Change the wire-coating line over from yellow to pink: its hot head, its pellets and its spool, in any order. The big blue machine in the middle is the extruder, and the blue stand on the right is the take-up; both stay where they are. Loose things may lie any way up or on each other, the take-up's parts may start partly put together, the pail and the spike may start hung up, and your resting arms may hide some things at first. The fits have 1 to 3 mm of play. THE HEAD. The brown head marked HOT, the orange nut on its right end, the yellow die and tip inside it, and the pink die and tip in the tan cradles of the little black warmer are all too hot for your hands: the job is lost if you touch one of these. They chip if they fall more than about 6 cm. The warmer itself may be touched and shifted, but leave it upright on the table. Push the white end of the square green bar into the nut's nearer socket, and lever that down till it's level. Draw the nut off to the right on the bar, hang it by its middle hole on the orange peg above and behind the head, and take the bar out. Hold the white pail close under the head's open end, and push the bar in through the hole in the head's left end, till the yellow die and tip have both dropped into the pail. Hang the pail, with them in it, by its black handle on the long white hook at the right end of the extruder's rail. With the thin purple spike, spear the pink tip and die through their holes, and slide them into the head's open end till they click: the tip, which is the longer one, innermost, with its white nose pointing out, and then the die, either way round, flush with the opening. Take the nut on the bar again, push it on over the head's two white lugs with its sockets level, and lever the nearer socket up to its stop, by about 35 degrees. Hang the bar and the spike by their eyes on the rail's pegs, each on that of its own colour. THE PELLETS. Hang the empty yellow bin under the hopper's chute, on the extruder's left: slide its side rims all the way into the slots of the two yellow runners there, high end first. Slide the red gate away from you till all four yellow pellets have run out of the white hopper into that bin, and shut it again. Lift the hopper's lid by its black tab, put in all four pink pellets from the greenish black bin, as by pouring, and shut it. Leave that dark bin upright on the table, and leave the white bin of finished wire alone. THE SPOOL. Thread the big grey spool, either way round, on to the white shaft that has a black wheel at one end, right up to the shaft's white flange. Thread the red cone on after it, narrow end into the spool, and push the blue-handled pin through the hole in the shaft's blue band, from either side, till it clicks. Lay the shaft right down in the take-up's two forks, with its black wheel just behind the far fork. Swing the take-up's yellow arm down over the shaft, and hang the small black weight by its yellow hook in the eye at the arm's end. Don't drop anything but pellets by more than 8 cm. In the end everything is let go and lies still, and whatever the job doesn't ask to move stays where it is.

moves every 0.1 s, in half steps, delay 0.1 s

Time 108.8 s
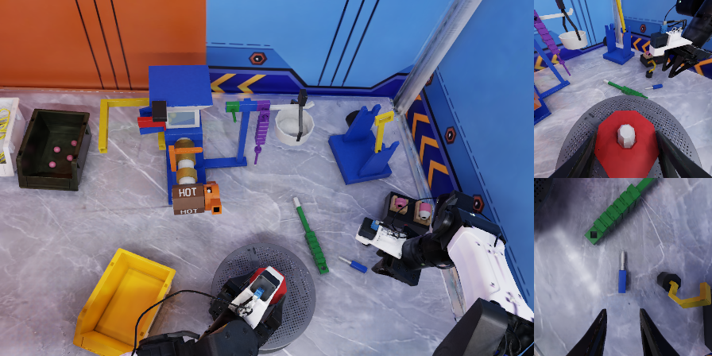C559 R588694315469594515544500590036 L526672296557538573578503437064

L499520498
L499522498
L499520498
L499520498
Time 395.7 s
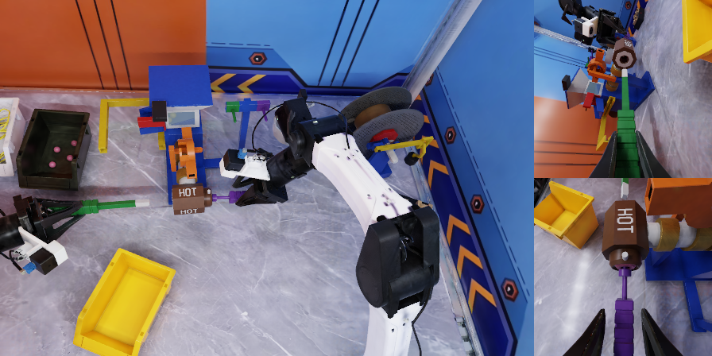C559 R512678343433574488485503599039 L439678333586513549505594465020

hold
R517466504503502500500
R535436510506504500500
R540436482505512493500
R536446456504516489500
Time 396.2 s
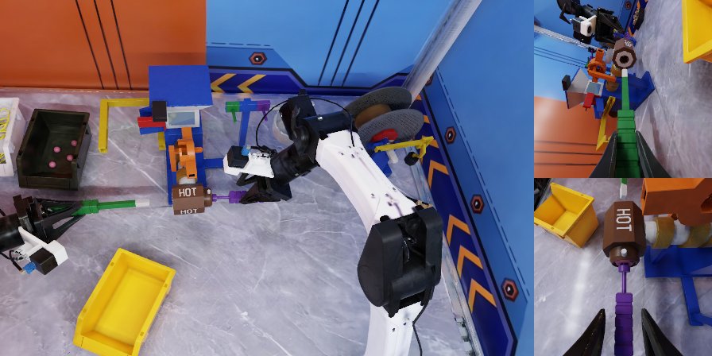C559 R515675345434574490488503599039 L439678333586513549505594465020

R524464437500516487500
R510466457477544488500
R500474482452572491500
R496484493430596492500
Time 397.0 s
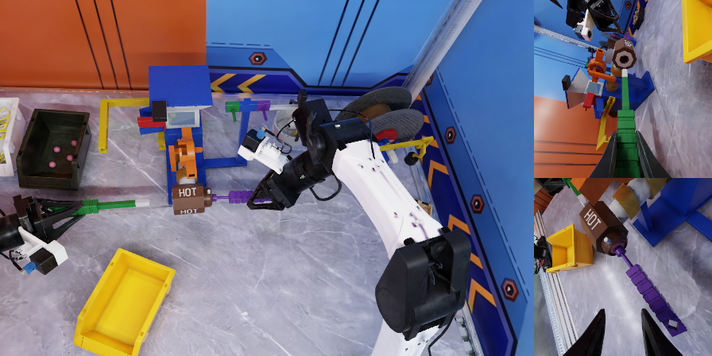C559 R519672337438578492554549568040 L439678333586513549505594465020

R495484497410620494500
R493484495410620494500
R495482497410620494500
R495482497410620494500
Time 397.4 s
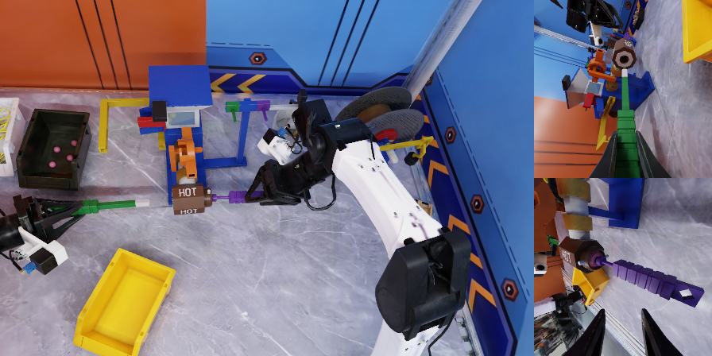C559 R519672337438578492579562501040 L439678333586513549505594465020

R495482497410620494500
R495482497410620494500
R495482497410620494500
R495482497427598495500
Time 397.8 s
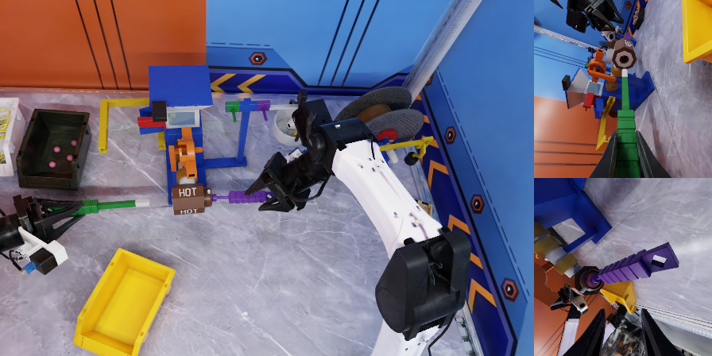C559 R519672337438578492561542433040 L439678333586513549505594465020

R495482497446576496500
R493482495461558497500
R495482497467548499500
R495482497470544499500
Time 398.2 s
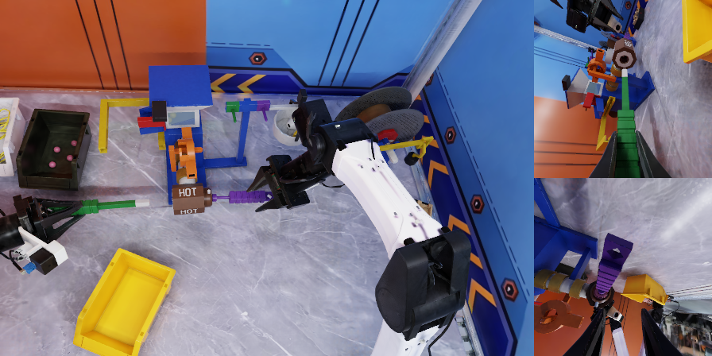C559 R519672337438578492535518408040 L439678333586513549505594465020

R493482495473542499500
R499484511478532496500
R506486522485522492500
R509486532491514492500
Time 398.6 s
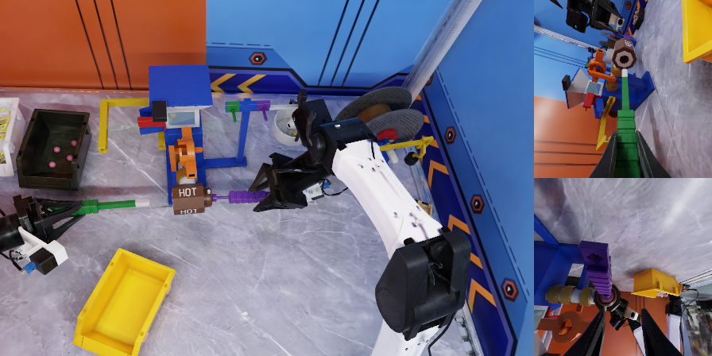C559 R519671338439579492519504402040 L439678333586513549505594465020

R511494528492508491500
R513502521492506491500
R513502518495506491500
R510502515496504493500
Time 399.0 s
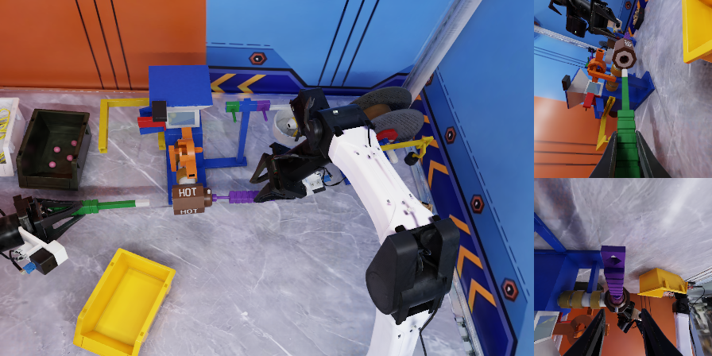C559 R520672343442581490516500401040 L439678333586513549505594465020

R509502516498504491500
R507502518498504491500
R506502516499502493500
R506498510
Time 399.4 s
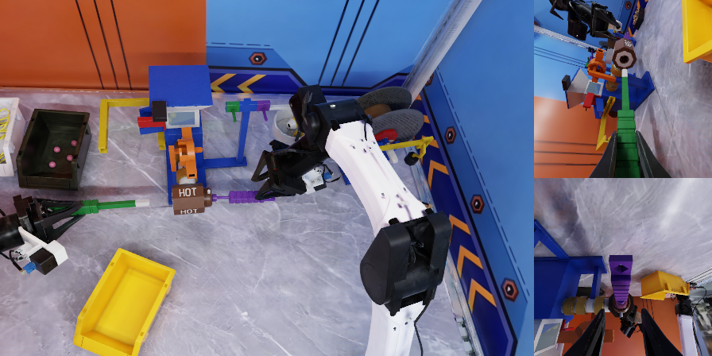C559 R521673345444582489515497401040 L439678333586513549505594465020

R505496506
R504494505
R502492506
R502492506
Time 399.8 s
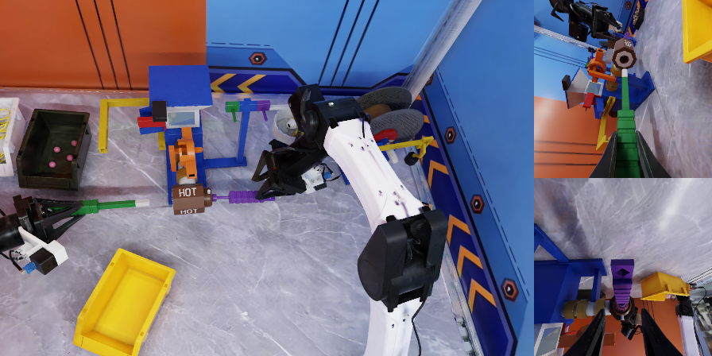C559 R521673345445583488515496401040 L439678333586513549505594465020

R502492506
R502494506
R501496504
R503498503
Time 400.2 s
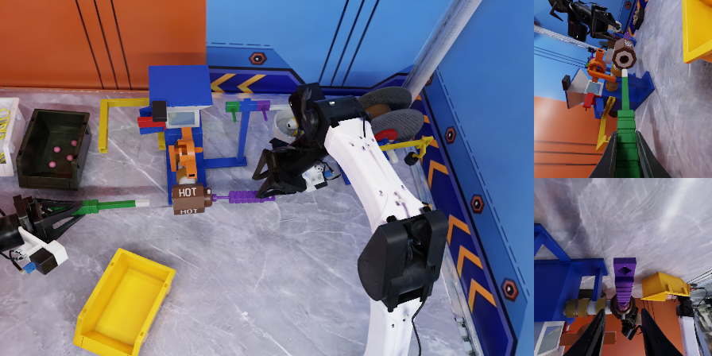C559 R521673346445583490514497401040 L439678333586513549505594465020

hold
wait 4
R492514494500502503500
R485524489502504506500
R483532486504506507500
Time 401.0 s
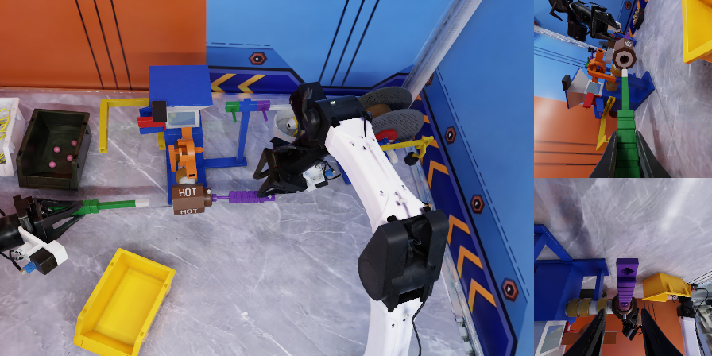C559 R522676345446583489513496401040 L439678333586513549505594465020

R481510490508504509500
R477488501513502509500
R477482504513500509500
R479490497509500508500
